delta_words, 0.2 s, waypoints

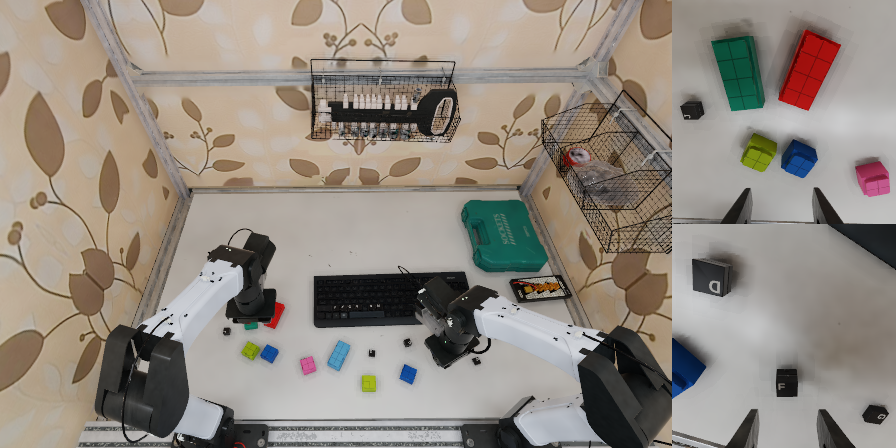R 241 858 293, 0 100 -2, 88 1 48, 36. L -192 798 359, -2 100 1, 100 2 3, 36. Camera 905, -1 78 63, 100 1 0

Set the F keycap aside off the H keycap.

R right 0 tipaway 0 open 1 L left 9 down 3 near 14 tipnear 1 cw 2 tipright 1 close 1
